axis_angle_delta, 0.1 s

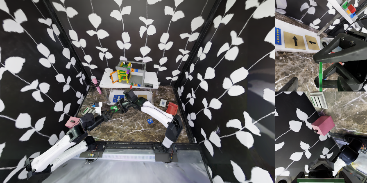R 224 112 273, -3 85 -52, -57 -44 -69, 49. L 202 135 275, 77 -60 -24, -31 -66 68, 56. Camera -125 -57 908, 64 0 -77, 2 -100 2

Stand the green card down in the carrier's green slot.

right position: 0.0 0.0 0.0; rotation: 0.78 0.02 0.62 0.2; gripper: 0.7
left position: 0.1 0.0 0.6; rotation: -0.70 -0.72 0.01 1.3; gripper: 5.6
